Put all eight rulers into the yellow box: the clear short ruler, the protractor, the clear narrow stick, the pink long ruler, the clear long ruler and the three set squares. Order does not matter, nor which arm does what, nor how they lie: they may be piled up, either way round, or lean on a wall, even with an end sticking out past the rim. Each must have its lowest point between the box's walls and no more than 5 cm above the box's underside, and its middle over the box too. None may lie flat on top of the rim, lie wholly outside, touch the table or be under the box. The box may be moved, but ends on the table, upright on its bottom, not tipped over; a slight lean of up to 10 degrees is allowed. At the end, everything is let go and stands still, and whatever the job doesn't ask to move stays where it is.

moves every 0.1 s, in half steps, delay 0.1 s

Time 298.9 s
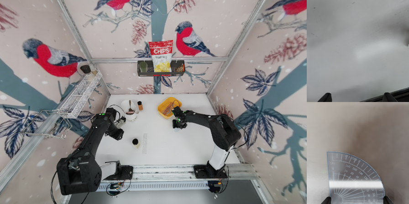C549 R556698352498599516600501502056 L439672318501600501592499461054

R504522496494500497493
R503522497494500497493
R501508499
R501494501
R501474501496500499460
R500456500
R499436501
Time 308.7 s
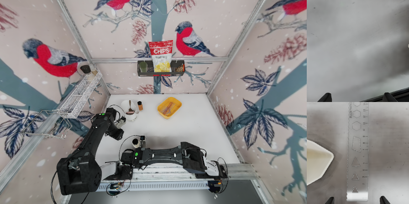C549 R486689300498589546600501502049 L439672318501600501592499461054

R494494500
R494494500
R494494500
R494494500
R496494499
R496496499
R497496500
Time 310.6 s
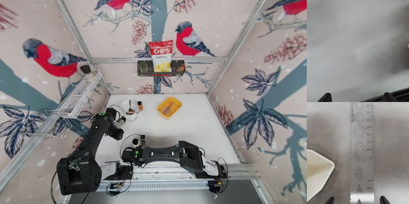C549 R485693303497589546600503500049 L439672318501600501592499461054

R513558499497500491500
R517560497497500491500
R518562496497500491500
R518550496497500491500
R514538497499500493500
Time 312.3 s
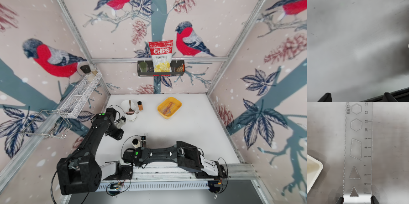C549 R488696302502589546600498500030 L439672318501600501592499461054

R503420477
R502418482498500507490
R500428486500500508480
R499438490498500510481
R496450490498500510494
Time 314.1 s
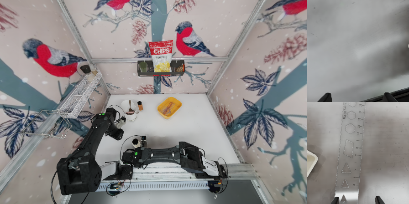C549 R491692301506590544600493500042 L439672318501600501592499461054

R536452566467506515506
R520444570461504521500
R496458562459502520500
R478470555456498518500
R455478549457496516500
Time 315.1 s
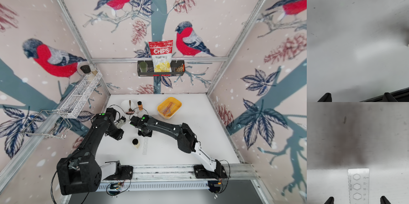C549 R488689330497600508599504489050 L439672318501600501592499461054

R507492479487494498500
R503492486492496500500
R500494489493496501500
R499494490494498500500
R499494493
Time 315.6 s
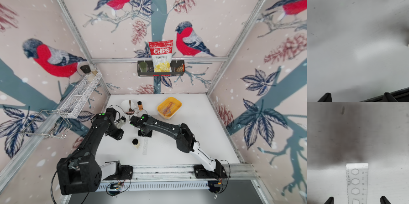C549 R489689328498600504600502491050 L439672318501600501592499461054

R499496496
R501502496
R503506497
R501506499
R500504500
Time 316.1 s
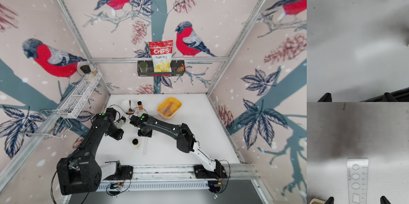C549 R489688327498600502600502491050 L439672318501600501592499461054

hold
hold
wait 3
R496522496
R495548489500498500500
R495562489500498497500
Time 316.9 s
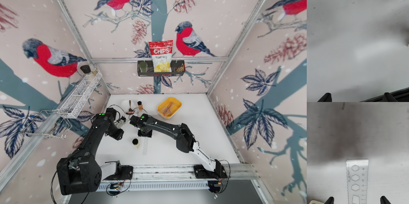C549 R489690327499600502600502491050 L439672318501600501592499461054

R493564490
R487544498
R492534500
R496530501
R499530499
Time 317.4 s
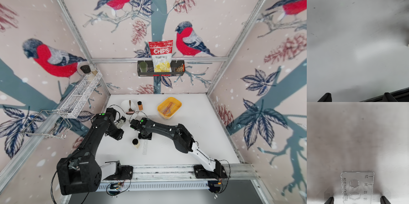C549 R489698325500600501600500492050 L439672318501600501592499461054

R503532497
R509540495
R507534496
R504528496
R504528496
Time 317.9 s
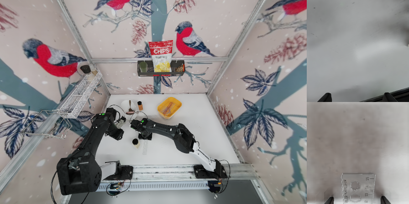C549 R489699325498600502600502492050 L439672318501600501592499461054

R507528496
R504528496
R504528496
R504528496
R504528496
R504528496
R504528496
R504528496
R504528496
R507528496
R507528496
R507528496
R506526497497500494473
R504524496497500494473
R504524496499500496485
R504524496499500496493
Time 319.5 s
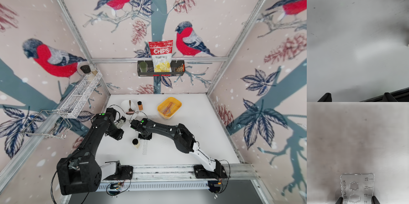C549 R488699325498600502600502492030 L439672318501600501592499461054

R504524496499500496493
R506524497499500496493
R506524497
R506524497
R507508502
R507492507
R507472513500500497471
R510454516
R512434519501500501490
R514416523503500506490
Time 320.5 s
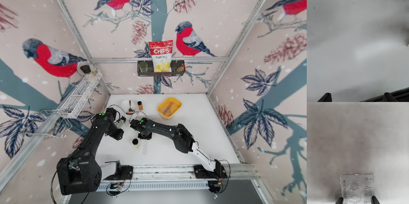C549 R488698326499600501600501493030 L439672318501600501592499461054

R514418523503500506490
R512416519503500506490
R504422513504500507490
R501432507504500507490
R503444506504500507490
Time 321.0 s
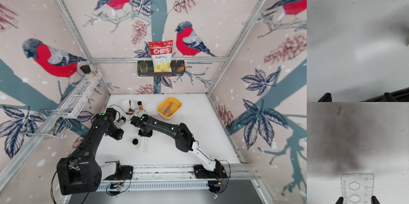C549 R490692328500600501600500492030 L439672318501600501592499461054

R501446507504500507490
R500446508504500507490
R498446507505500509490
R498450507505500509490
R498458507504500507490
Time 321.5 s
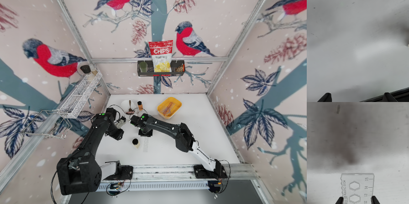C549 R490689328499600501600501493030 L439672318501600501592499461054

R500472506
R501490504
hold
R500506500
R500506500
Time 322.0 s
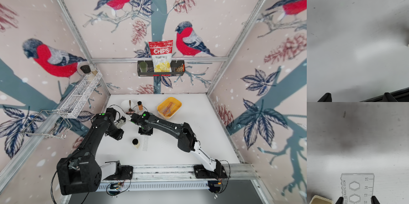C549 R490685329497600503600503493030 L439672318501600501592499461054

R500506500
R500506500
R500506500
R500506500
R500504500
R500506500
R500504500
R508494511503488500490
R515482524504476501490
R537452559513442502490
R555416592520414503490
R570400619527386502490
R580402632533368496490
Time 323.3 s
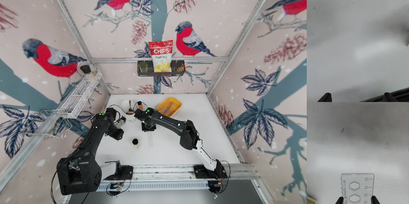C549 R497678341494600506597504525030 L439672318501600501592499461054

R581436630533356488490
R577466626533350479490
R571486626534346475490
R567490627537344475490
R567492630537344472490
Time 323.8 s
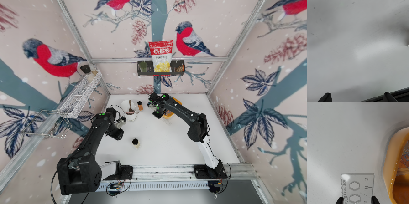C549 R513670364494598516554489584030 L439672318501600501592499461054

R567492633539344468490
R554504623537356470490
R542522615535368470490
R518568580523400475490
R500600552513428482490
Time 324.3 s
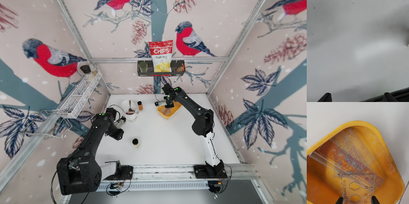C549 R530668387492595531475468591030 L439672318501600501592499461054

R483614522502454490490
R474616511497472497490
R474594511496484501490
R477576508496490504490
R479552507497494506514
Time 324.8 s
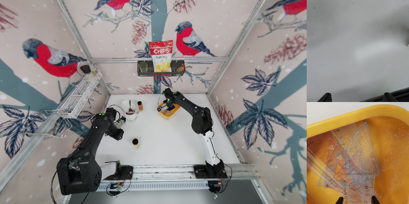C549 R532684390493595531452470582030 L439672318501600501592499461054

R482540501497496506513
R483536500494496506512
R485534495493496504500
R485532495493496504500
R485532495493496504500
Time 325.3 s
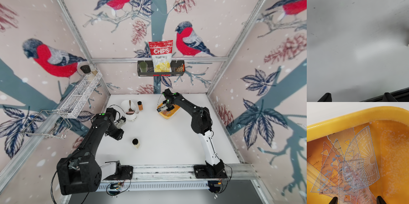C549 R531685391493594532451468581042 L439672318501600501592499461054

R487530496493498504500
R490518498
R493494501
R494472503
R497440503
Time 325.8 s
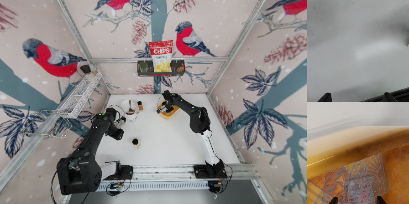C549 R530690391491595529450471582042 L439672318501600501592499461054

R500418497
R507406485499500499513
R516408468496500496513
R537438426492500494508
R554444395492500494500
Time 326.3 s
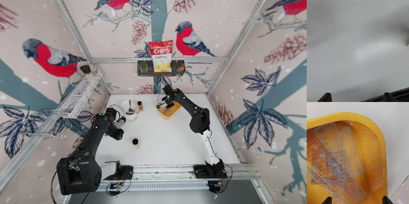C549 R529676392489594531451467581055 L439672318501600501592499461054

R565450374
R559442385510500504500
R538458421515500507500
R524478452515500507500
R506486486514500506500
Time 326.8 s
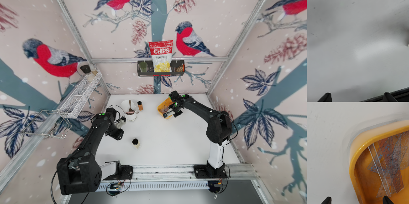C549 R542674367492597525449475582055 L439672318501600501592499461054

R499488496510500504500
R496476501510500504500
R497472500510500504500
R499474496508500503500
R502476493507500502500
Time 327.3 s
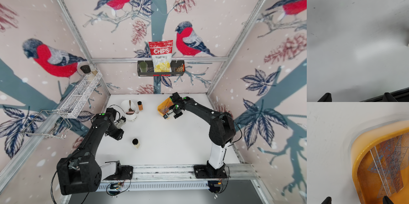C549 R542675367491596527450472582055 L439672318501600501592499461054

R502476493
R501482499
R503492500
R504504499
R504506499
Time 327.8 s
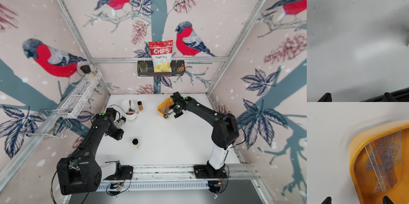C549 R542672367489595530450469581055 L439672318501600501592499461054

R504504499
hold
hold
hold
hold
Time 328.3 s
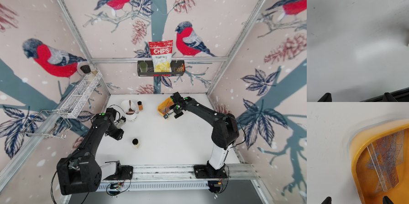C549 R542672366490595530450469581055 L439672318501600501592499461054

hold
hold
hold
hold
hold
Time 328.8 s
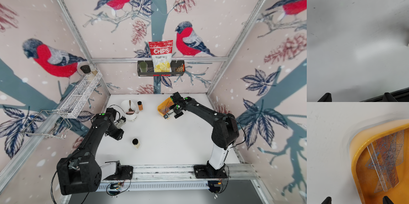C549 R542672366491595530450469581055 L439672318501600501592499461054

hold
hold
hold
hold
hold
